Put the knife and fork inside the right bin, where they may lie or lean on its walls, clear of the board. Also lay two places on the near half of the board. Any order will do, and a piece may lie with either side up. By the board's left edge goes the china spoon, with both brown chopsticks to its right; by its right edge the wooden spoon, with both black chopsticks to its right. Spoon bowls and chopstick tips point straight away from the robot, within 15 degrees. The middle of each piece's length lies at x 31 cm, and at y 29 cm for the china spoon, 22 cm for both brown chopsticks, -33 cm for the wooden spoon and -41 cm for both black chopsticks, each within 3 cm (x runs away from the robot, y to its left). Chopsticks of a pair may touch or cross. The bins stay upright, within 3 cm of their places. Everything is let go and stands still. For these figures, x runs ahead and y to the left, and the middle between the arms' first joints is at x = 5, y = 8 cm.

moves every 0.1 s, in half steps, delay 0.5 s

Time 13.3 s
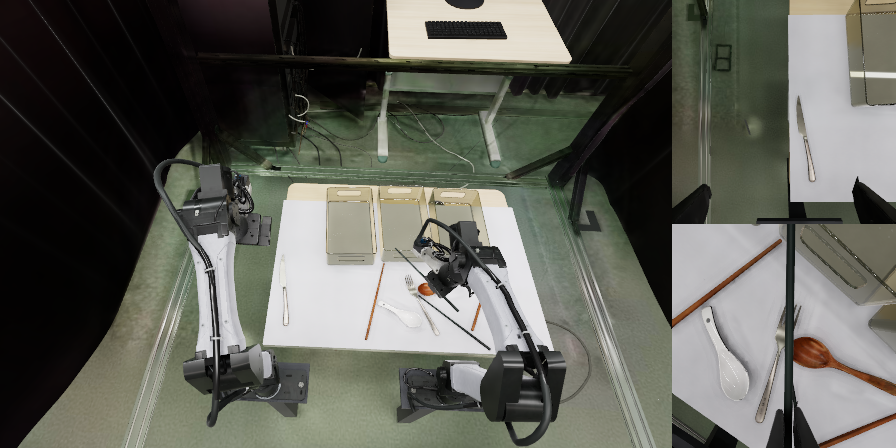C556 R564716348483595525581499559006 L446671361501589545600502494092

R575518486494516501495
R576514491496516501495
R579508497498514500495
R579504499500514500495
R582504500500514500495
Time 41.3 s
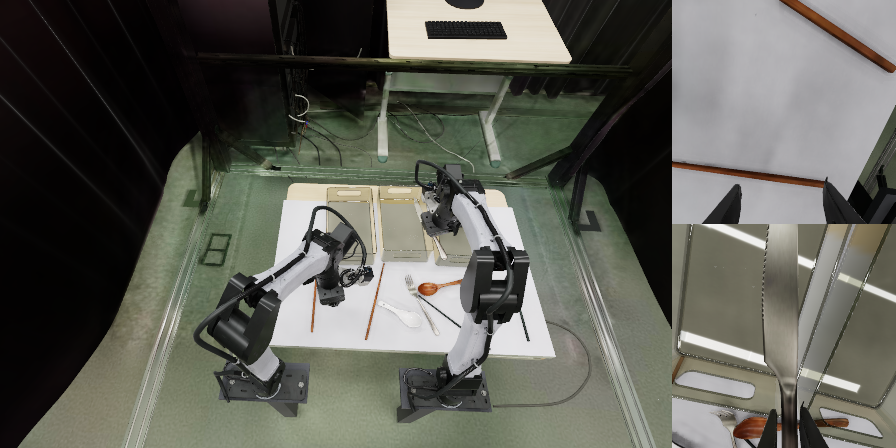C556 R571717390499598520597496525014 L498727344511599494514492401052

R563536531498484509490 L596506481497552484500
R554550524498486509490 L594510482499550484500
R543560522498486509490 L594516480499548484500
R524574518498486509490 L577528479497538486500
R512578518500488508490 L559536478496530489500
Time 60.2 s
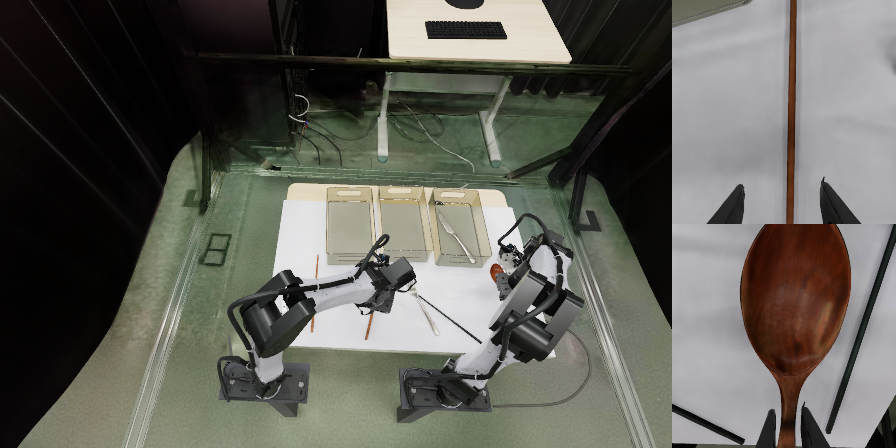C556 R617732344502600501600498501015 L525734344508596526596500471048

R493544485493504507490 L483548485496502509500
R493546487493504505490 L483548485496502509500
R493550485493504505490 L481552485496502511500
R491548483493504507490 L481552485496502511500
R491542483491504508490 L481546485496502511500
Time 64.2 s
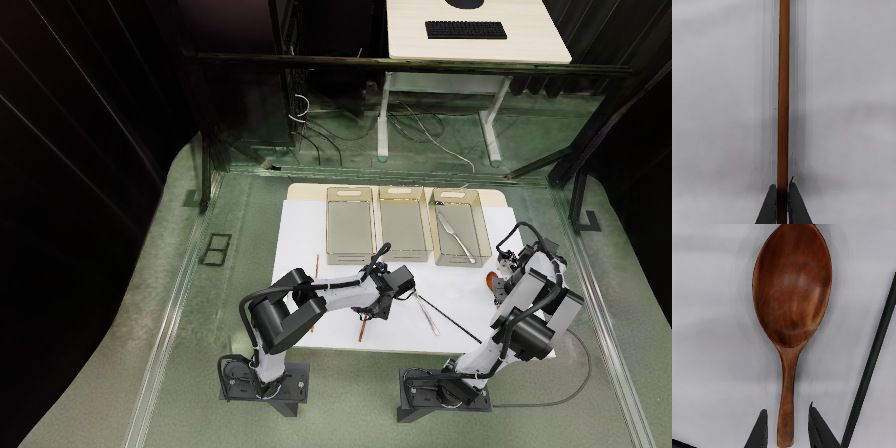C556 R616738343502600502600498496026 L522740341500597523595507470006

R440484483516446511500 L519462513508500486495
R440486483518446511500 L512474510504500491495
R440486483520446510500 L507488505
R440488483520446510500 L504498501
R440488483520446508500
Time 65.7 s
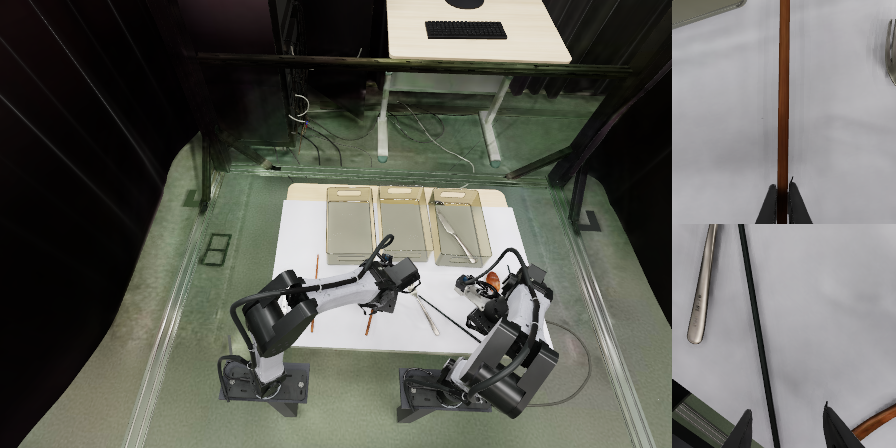C556 R591734330483597516576502565046 L526733343507596526596501470006

R477490498507490505500
R482490501507492503500
R484490503507494503500
R484490503505494503500
R484490503505494503500
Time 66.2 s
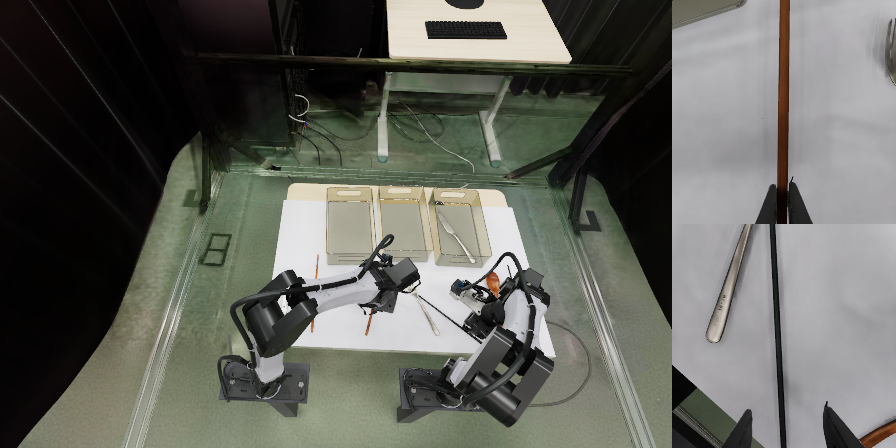C556 R588734328481597518571501570046 L526733343507596526596501470006

R488492502505496503500
R494494503
R496498501
hold
hold
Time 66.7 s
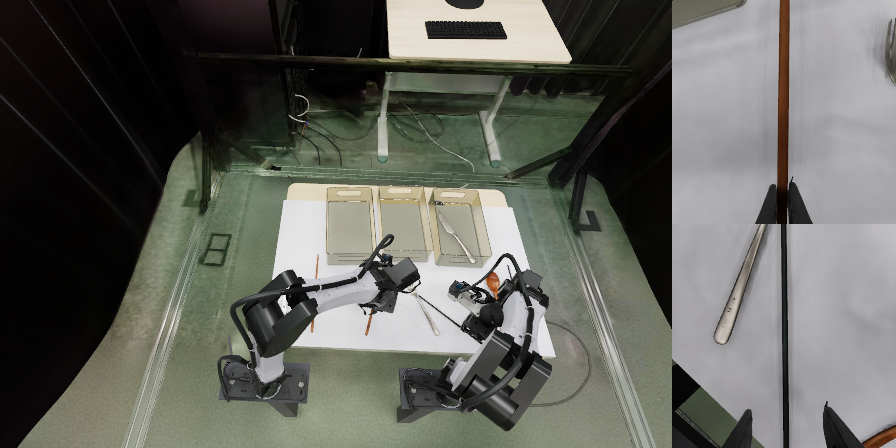C556 R587733328480596518569501572046 L526733343507596526596501470006

hold
L486484503500498500495
L474464503
L458442506500494500495
L453422511503492495495
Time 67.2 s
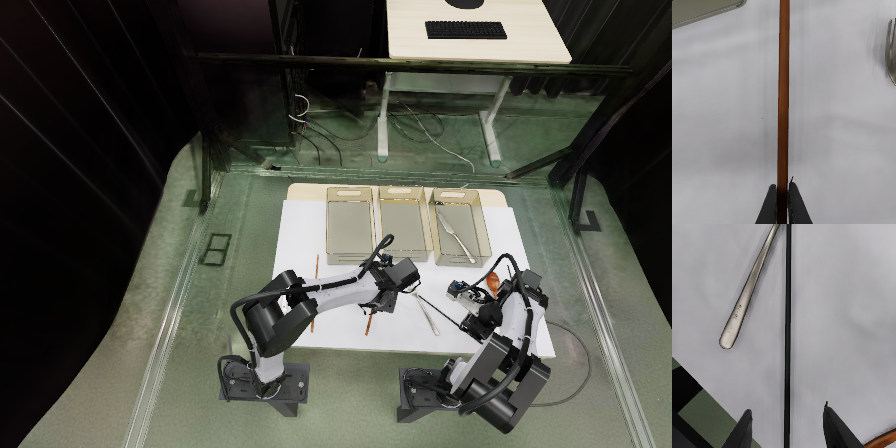C556 R586732328478596520568500573046 L526733343507596526596501470006

L446424515505492493495
L436436515505490495495
L421454513504490497495
L412472509502490500495
L403492503501492504495
L402504499497492505495
L402512497497494505495
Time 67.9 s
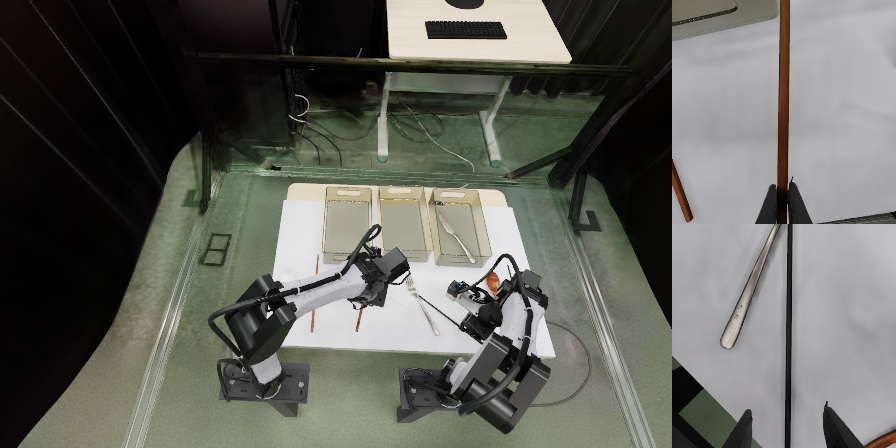C556 R586733328478596520568500573046 L517724344505597525597501476006

L403516494497494505495
L407524494497496505495
L414530496496496503495
L424546496496498503495
L432558495496500501495
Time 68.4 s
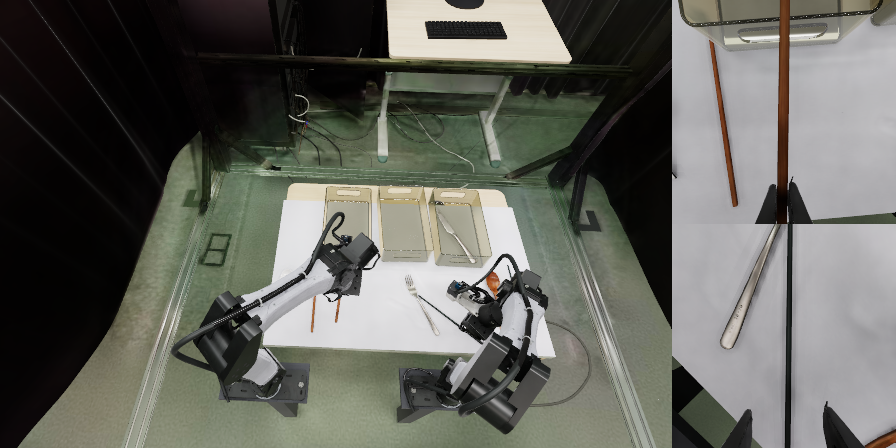C556 R586733328478596520568500573046 L498718349504596529599500487006

R500516500 L447572490496502501495
R500530500 L461572487494502503495
R502532502 L477558484494504503495
R503532504 L485554485494504503495
R503534504 L489554486494504501495
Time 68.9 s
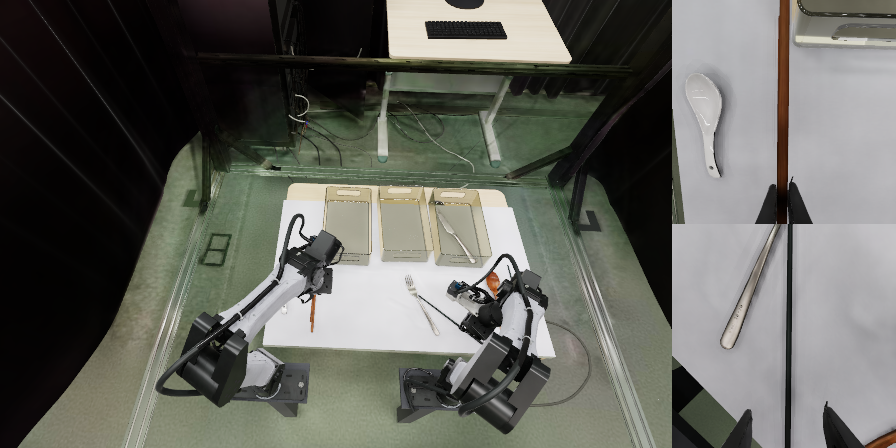C556 R586733328478596520568500573046 L483722350501596529600500495006

R502532502 L489554484493502503495
R502528502 L488548482493502503495
R502524502 L491540483493502503495
R502518502 L491532483493502503495
R502516502 L491530483493502503495
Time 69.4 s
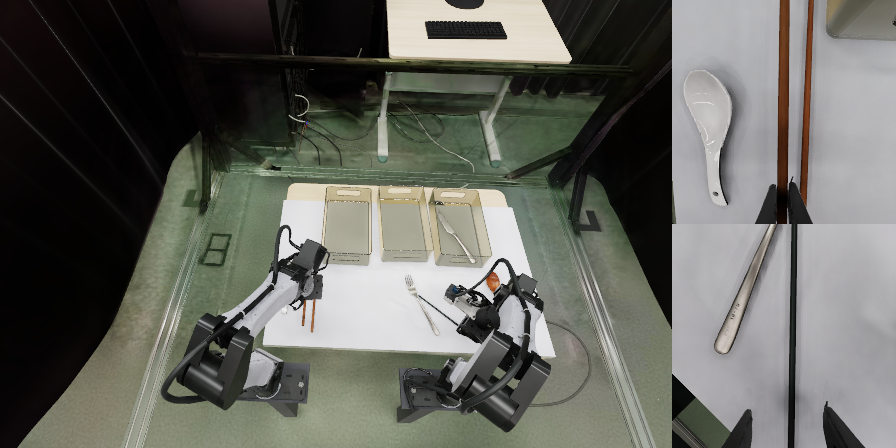C556 R585737327479596520568500573046 L477733351502595530600499496006

R503516504 L491532483494502501495
R503518504 L491534483494500501495
R502520502 L490536482493500503495
R502514502 L491528483493500503495
R502510502 L491522483493500503495
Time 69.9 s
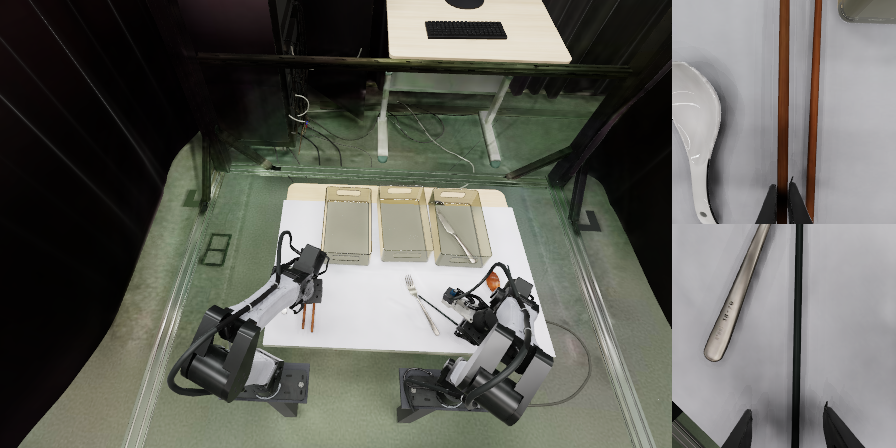C556 R585742327478596520568500573046 L477738351502595530600500495006

R503506504 L491518485
R503506504 L491518485
R503506504 L491516485
R503506504 L491516485
R502504502 L493514487
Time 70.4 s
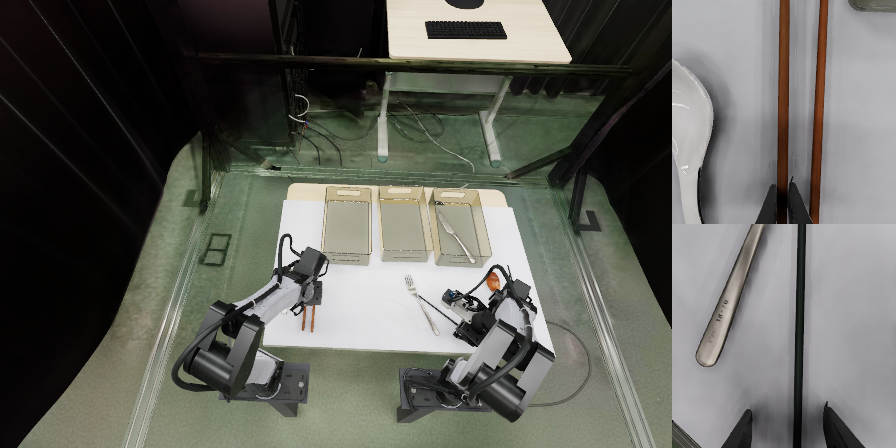C556 R585744327478596520568500573046 L477741351502596529600500495006

L497508493
R502504502 L497504496
hold
hold
hold
hold
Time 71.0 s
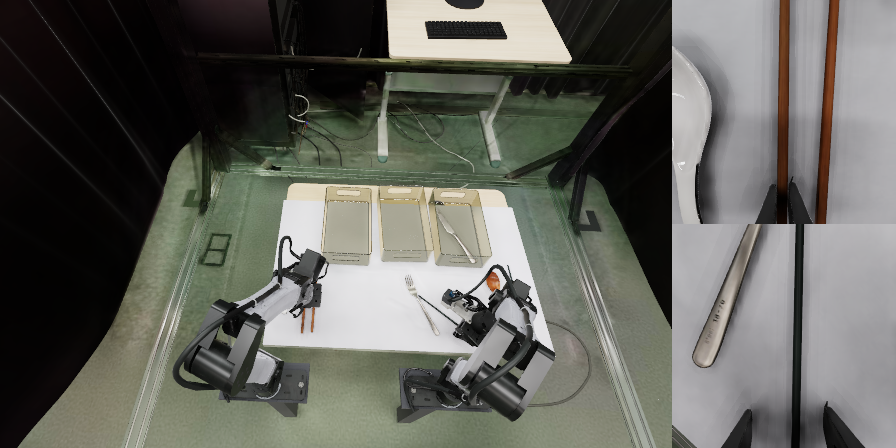C556 R585744327478596520568500573046 L476743349500596527600501495006

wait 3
R502504502498500500460 L500498500502500500514
R502504502498500500460 L500498500502500500512
R502504502498500500477 L500498500500500500508
R504502501500500498494 L502496502
R504502501500500498495 L503496504
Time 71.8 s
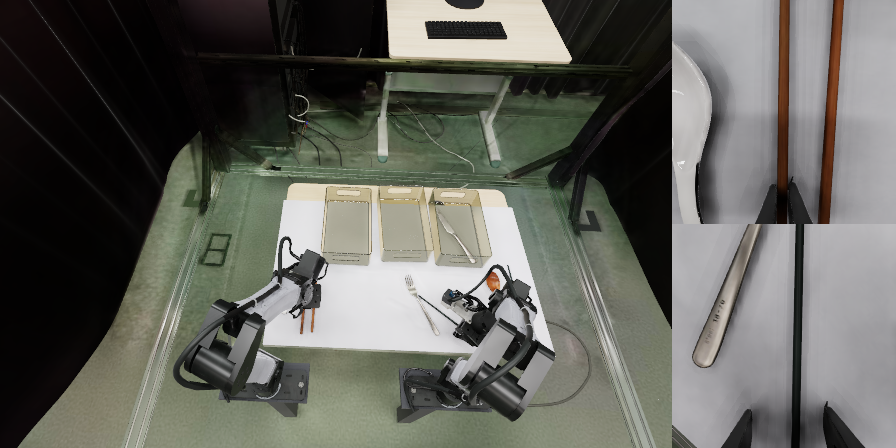C556 R585744327478596520568500573046 L476744349500596527600501495006

R504502501500500498495 L502496502
R504502501 L503496504
R512482512510502488495 L506474511511502494500
R520462521521504480495 L510450520522502490500
R510438508508502490495 L510432518518502490500
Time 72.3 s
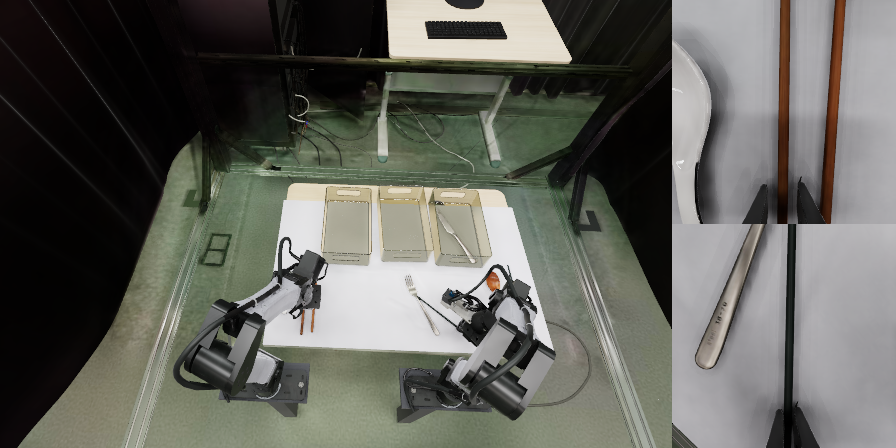C556 R585744327477595520568501573006 L476744348500596527600501495018

R492426489489500508495 L504430509509500496500
R495442495489500508495 L501434506500500500500
R511462514 L504432511500500500500
R508480511 L504438511500500500500
R505484507 L504458511
R505484507 L504464511502500500500
R505484507 L501466506
